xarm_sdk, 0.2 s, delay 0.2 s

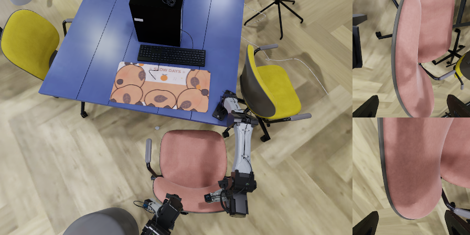R -214 71 105, -13 21 -97, 63 -74 -25, 89. L -17 224 109, -5 -36 -93, 23 -91 35, 92. Camera 9 154 1074, 18 -30 -94, -86 -51 0
right.set_servo_cartesian([-214.2, 70.7, 104.9, -165.5, -2.0, 39.7])
right.set_gripper_position(823)
left.set_servo_cartesian([-16.6, 223.7, 108.6, 159.6, 7.2, 11.5])
left.set_gripper_position(850)

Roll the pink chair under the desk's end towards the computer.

right.set_servo_cartesian([-229.3, 56.8, 100.6, -166.2, 0.7, 41.5])
right.set_gripper_position(820)
left.set_servo_cartesian([-16.5, 223.6, 108.9, 159.6, 7.2, 11.5])
